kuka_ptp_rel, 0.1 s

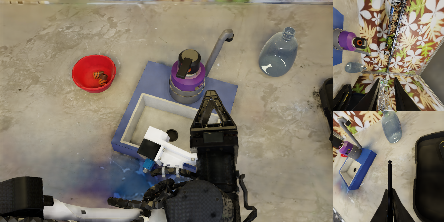R joints -37 68 36 -35 -47 -25, 263 -343 106, 63 43 -65, 17 -89 -43, 9. L joints -77 111 62 73 -77 -78, 258 -73 257, 100 0 9, -9 17 98, 30. Camera 4 0 696, 48 0 -88, 0 -100 0

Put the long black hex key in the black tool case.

R: PTP_REL {A1 0.19, A2 1.68, A3 0.38, A4 2.17, A5 2.11, A6 -0.34}
R: GRIP(0.0)
L: GRIP(30.4)
